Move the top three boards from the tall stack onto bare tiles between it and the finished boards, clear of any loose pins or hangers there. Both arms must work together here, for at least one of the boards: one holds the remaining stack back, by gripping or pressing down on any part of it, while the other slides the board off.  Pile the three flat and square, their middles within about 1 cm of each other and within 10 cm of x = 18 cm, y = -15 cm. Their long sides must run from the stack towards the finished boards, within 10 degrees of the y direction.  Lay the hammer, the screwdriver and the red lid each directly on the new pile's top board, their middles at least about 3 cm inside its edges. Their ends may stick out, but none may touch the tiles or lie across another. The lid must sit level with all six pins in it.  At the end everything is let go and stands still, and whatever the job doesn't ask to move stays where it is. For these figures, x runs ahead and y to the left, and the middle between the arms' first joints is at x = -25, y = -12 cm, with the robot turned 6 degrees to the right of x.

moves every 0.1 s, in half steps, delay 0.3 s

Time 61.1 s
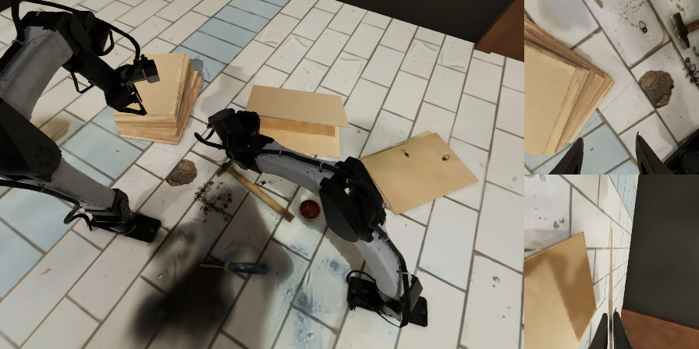C562 R494643379520532593507405531004 L416629371530594513544499410046

R514582482484502492500
R514572480478500495500
R510568481471500499500
R504566483466500502500
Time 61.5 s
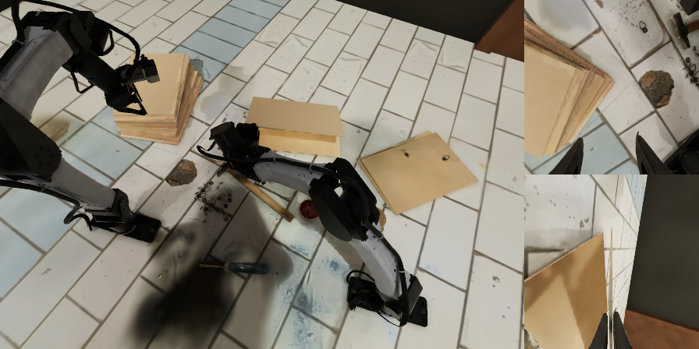C562 R494655377520535591505406535004 L416629371530594513544499410046

R501570485462498505500
R499582486460496506500
R501588485460496506500
R499590486460494506508
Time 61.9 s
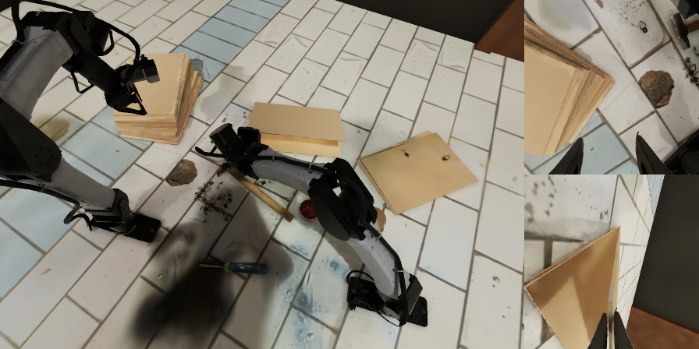C562 R495658374523544587504410544005 L416629371530594513544499410046

R499588488464494505500
R500584490468494506500
R502572489474494504500
R503564489476494502500
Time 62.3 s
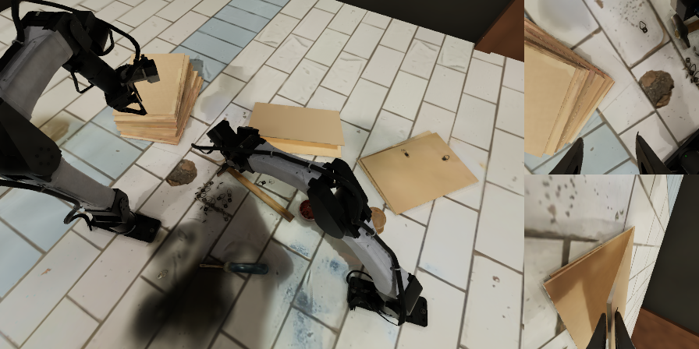C562 R495661373523553581507416553007 L416629371530594513544499410046

R504560491478494501500
R504560491480494501500
R505560488480494501500
R505560488482494500500
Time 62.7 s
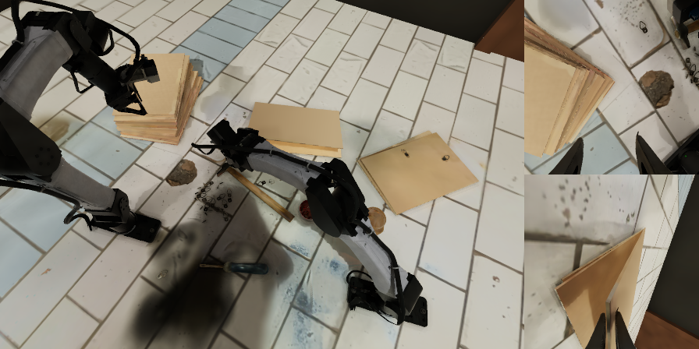C562 R494664373522557579508418557007 L416629371530594514544499410046

R505556488482494500508
R505548488485496499500
R505538488487496499500
R504520491493498496500
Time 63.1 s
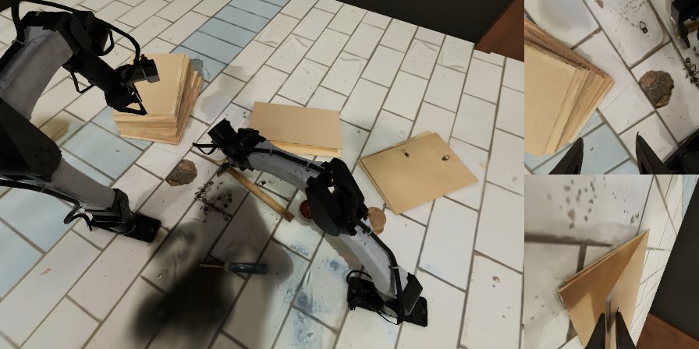C562 R494666373521560577508420560008 L416629371530594514544499410046

R503506495
hold
R500498498501500498508
R500496500
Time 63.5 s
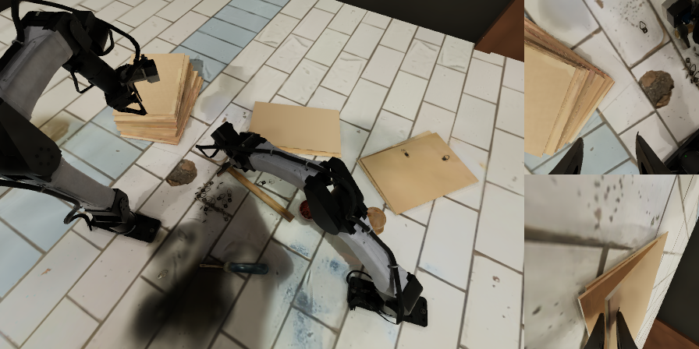C562 R495671372519564574508424564009 L416629371530594514544499410046

R502496500
R502494501
R502492501
R503492503
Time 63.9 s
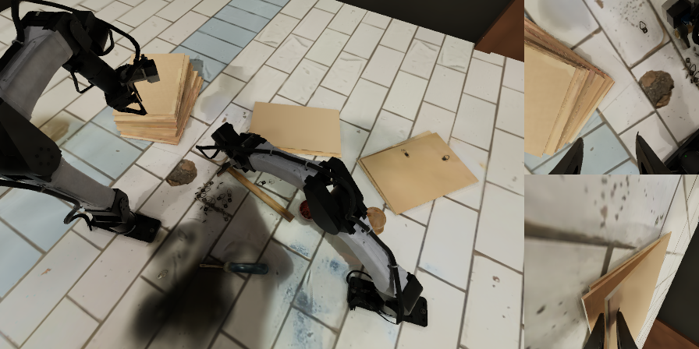C562 R495672372519565573507424565010 L416629371530594514544499410046

R502494501
R500494502
R500494502
R500494502
R500494502
R500494502
R500494502
R500490502502500500514
R501484504502500500508
R499480496
R495474489
R495468479505502505500
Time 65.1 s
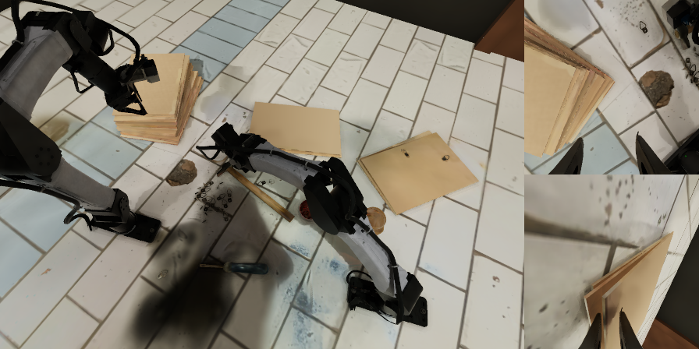C562 R495672371520565573506425566018 L416629371530594514544499410046

R489456470506502507500
R487440464506502507513
R484418467509502510513
R484378469502498524519
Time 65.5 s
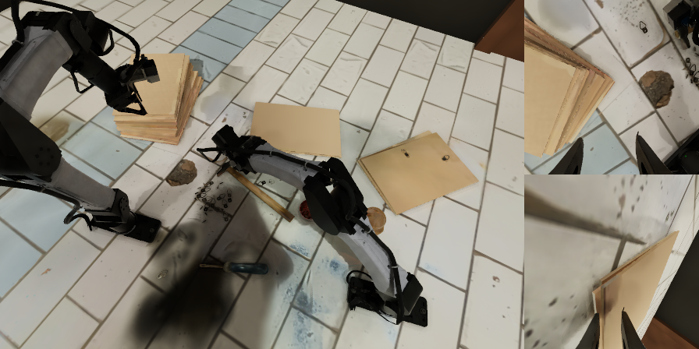C562 R497674369522566572503426567018 L416629371530594514544499410046

R489352470494496536513
R488332435482490554519 L530510487499516494505
R486328399473484568513 L561520473497530488505
R485374353468480570508 L604536452496550483500
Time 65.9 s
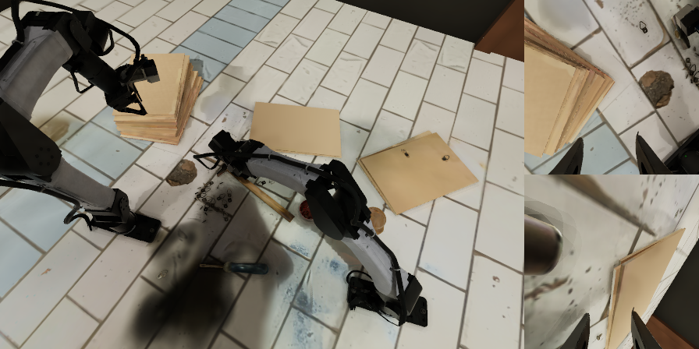C562 R497668361521571568500431572042 L416629371530594514544499410046

R480424326465480568500 L629542440496562474500
R476468306462480563500 L644544432495570470500
R471486297459480561500 L646544430492572469500
R473482297459482561500 L645544428492572469500
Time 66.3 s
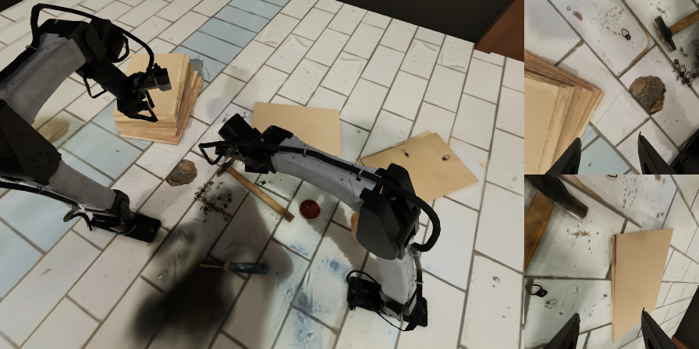C562 R499650346499581558510442581055 L426633367535593508529497404050

R476474300459484561500 L645552426489572470500
R477472302459484559500 L635564428485570473500
R479478303456484558500 L625572431486568475500
R480506326457486554500 L606582437486564477500
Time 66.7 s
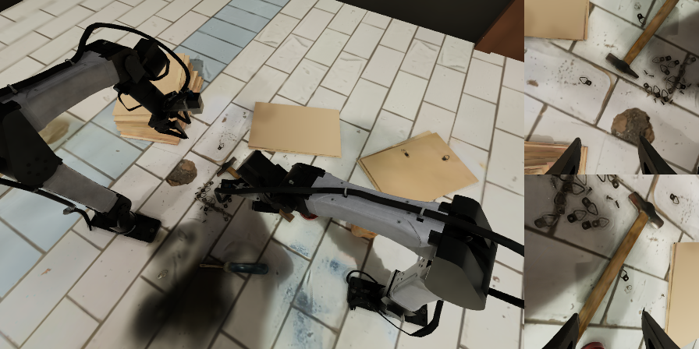C562 R499652314473588539511462592056 L450639357548588493490497401050

R481530346456488550500 L591590441487560479500
R486548384462490538500 L568588450488552482500
R491552412466492529500 L554582458488544484500
R490520449476496520500 L530552470491528488500
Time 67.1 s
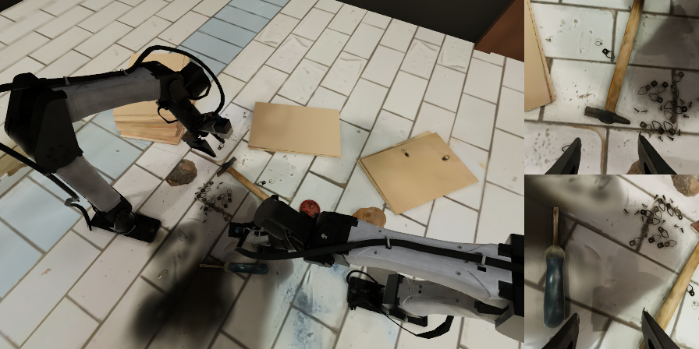C562 R496656282444581518508484598056 L472652347551580470452498412050

R491498469484498512500 L514528480492516492500
R488484484490500511500 L505512486492510494500
R487482489494500510500 L503512489493506496500
R489484490494500510500 L503512489493506498500
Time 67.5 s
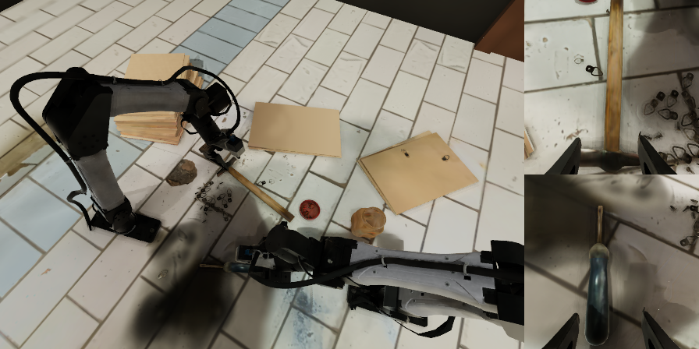C562 R496665272437577506506496600056 L478660343550577460438499421050

R489484490496500509500 L502512489491504498500
R492486492496500507500 L500512492492504500500
R495488495 L501508494
R496488499 L500502498
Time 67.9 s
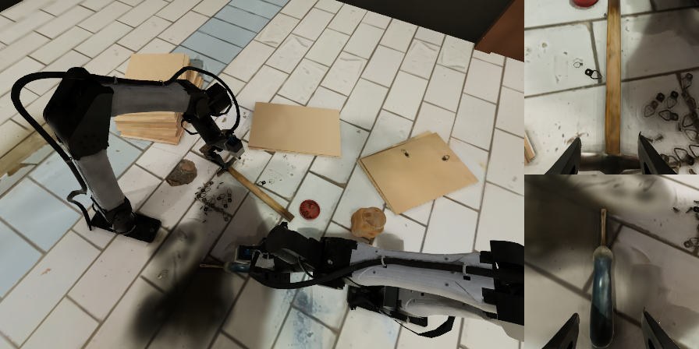C562 R495664271435576505506498600056 L479661342550576458437499423050

R496488501 L500498500
R498490500
R498494500
hold
